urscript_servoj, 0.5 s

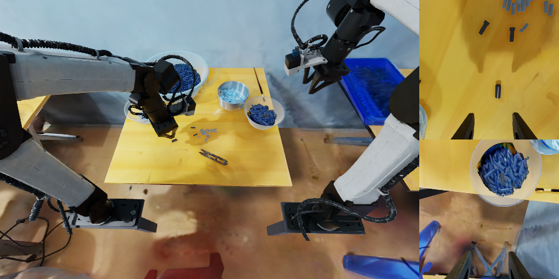R joints 0 106 104 -89 -8 -96, 337 -286 191, -1 13 -99, 99 11 0, 41. L joints -30 95 60 -50 4 29, 257 150 58, 5 -10 -99, -86 -51 1, 41. Camera -79 0 551, 52 2 -85, 2 -100 -1
servoj([0.0051, 1.8547, 1.8238, -1.5534, -0.1316, -1.6790]) # right
rq_move(144) # right
servoj([-0.5215, 1.6646, 1.0522, -0.8644, 0.0629, 0.5138]) # left
rq_move(144) # left

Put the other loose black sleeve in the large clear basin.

rq_move(142) # right
servoj([-0.5355, 1.6619, 0.9892, -0.7873, 0.0688, 0.5135]) # left
rq_move(141) # left
